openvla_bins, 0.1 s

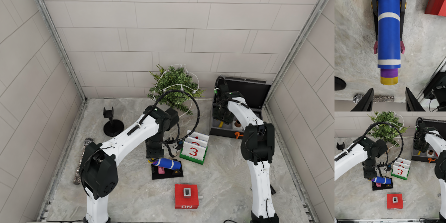R 296 49 1075, 12 42 90, -88 -38 29, 40. L -63 185 831, -13 66 74, 11 75 -65, 47. Camera 922, 1 -65 -76

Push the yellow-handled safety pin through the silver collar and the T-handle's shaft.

128 128 128 128 128 128 105 128 128 128 128 128 128 127
